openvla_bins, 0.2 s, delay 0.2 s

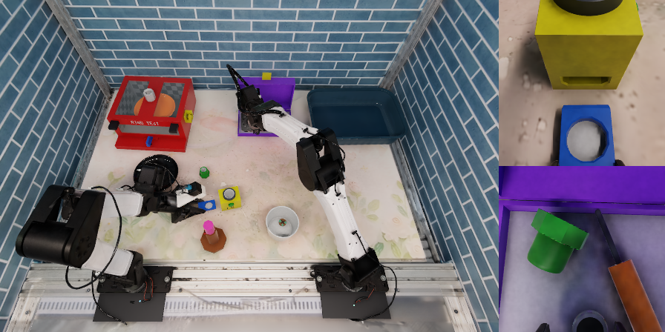R 20 -161 1028, -3 -6 100, 100 -3 3, 37. L -157 131 873, 77 18 61, 21 83 -52, 31. Camera 833, 1 -51 -86

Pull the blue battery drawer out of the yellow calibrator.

128 128 128 128 128 128 99 129 128 128 128 128 128 0
